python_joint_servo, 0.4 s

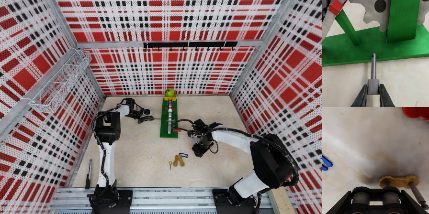R joints 27 96 54 -50 1 -11, 235 -186 36, -2 -1 -100, 62 -78 0, 71. L joints -3 138 100 -37 60 90, 474 128 48, 6 -87 -48, -97 7 -25, 18. Camera -50 52 806, 64 0 -77, -1 -100 -1
right.servo_j([0.478, 1.677, 0.943, -0.864, 0.010, -0.199])
right.gripper.move(0.071)
left.servo_j([-0.061, 2.409, 1.738, -0.645, 1.053, 1.575])
left.gripper.move(0.018)

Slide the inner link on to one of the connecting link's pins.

right.servo_j([0.475, 1.702, 0.913, -0.800, 0.006, -0.202])
right.gripper.move(0.056)
left.gripper.move(0.003)
